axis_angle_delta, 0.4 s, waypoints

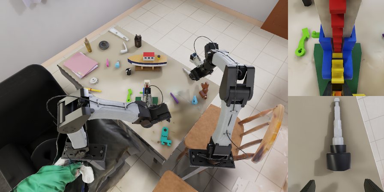R 468 -283 52, 26 15 -95, 54 -84 2, 67. L 221 13 100, 74 3 -67, 3 -100 -1, 14. Camera -189 0 857, 53 3 -85, 5 -100 -1

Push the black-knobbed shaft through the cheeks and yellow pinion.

right position: 0.8 0.5 0.9; rotation: 0.78 -0.59 0.18 3.0; gripper: 6.8
left position: 0.0 0.0 0.0; rotation: 0.99 0.17 0.01 0.1; gripper: 0.0
